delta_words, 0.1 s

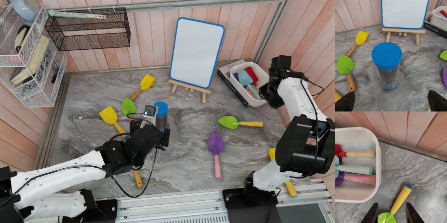R 423 673 493, 36 88 32, 44 14 -89, 31. L -61 625 354, 25 47 85, 96 -1 -27, 92. Camera 846, -2 84 55, 100 2 0

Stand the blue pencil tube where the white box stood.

done
